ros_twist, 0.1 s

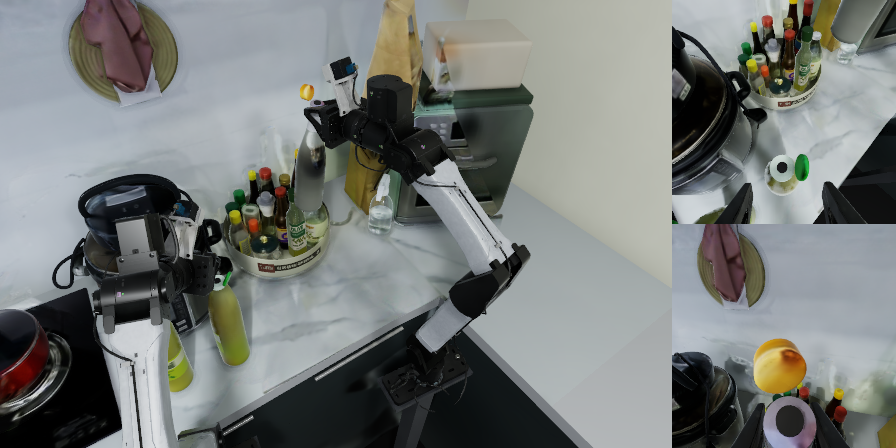R 344 -140 544, 94 34 -9, 34 -94 -3, 31. L 217 142 373, 64 -49 -59, -61 -79 0, 49. Camera -370 167 973, 65 -32 -68, -44 -90 0

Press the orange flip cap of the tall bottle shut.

right_twist: {linear: {x: -0.023, y: 0.024, z: -0.101}, angular: {x: -0.02, y: 0.04, z: 0.21}}
right_gripper: {position: 0.000}
left_twist: {linear: {x: 0.046, y: -0.058, z: -0.018}, angular: {x: -0.03, y: -0.02, z: -0.07}}
left_gripper: {position: 0.049}
